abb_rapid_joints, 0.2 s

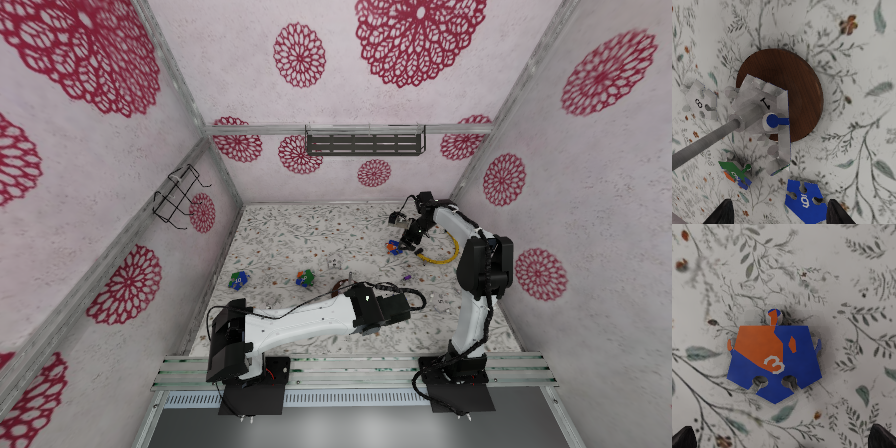R joints 3 122 102 -60 -15 -57, 447 -232 86, 15 26 -95, 88 -48 1, 93. L joints -76 98 85 -71 -26 9, 151 3 160, 45 4 -89, -89 -9 -46, 51. Camera -56 59 799, 64 0 -77, 0 -100 0
T_ROB_R: MoveAbsJ [3.1,121.8,102.0,-60.2,-15.0,-56.5], vmax, fine, tool0;
T_ROB_R: g_MoveTo 93.2;
T_ROB_L: MoveAbsJ [-75.9,98.4,84.6,-71.4,-25.8,9.3], vmax, fine, tool0;
T_ROB_L: g_MoveTo 51.4;

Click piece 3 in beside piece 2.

T_ROB_R: MoveAbsJ [3.1,122.1,101.3,-60.7,-14.1,-56.8], vmax, fine, tool0;
T_ROB_R: g_MoveTo 93.7;
T_ROB_L: g_MoveTo 51.5;
